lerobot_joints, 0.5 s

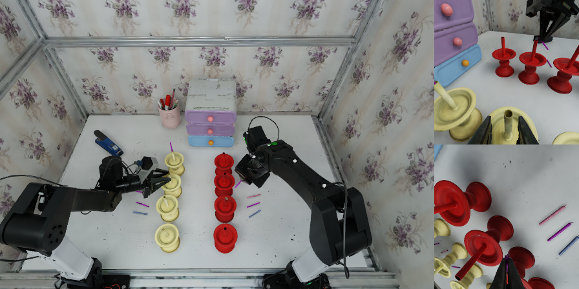R joints 21 91 69 -50 -9 60, 317 -157 117, 24 25 -94, -57 -74 -35, 3. L joints -8 93 32 38 56 23, 328 116 112, 38 -89 -25, -92 -39 -1, 29. Camera -139 -54 861, 63 -1 -77, -1 -100 1
{"right_j1.pos": 20.5, "right_j2.pos": 90.8, "right_j3.pos": 69.1, "right_j4.pos": -50.0, "right_j5.pos": -8.9, "right_j6.pos": 60.0, "right_grip.pos": 3, "left_j1.pos": -8.2, "left_j2.pos": 92.8, "left_j3.pos": 31.6, "left_j4.pos": 37.8, "left_j5.pos": 56.1, "left_j6.pos": 22.6, "left_grip.pos": 31}

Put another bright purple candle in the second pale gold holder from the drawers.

{"right_j1.pos": 35.4, "right_j2.pos": 80.6, "right_j3.pos": 64.1, "right_j4.pos": -38.0, "right_j5.pos": 2.0, "right_j6.pos": 50.6, "right_grip.pos": 0, "left_j1.pos": -8.9, "left_j2.pos": 94.4, "left_j3.pos": 31.9, "left_j4.pos": 38.4, "left_j5.pos": 55.6, "left_j6.pos": 21.8, "left_grip.pos": 29}
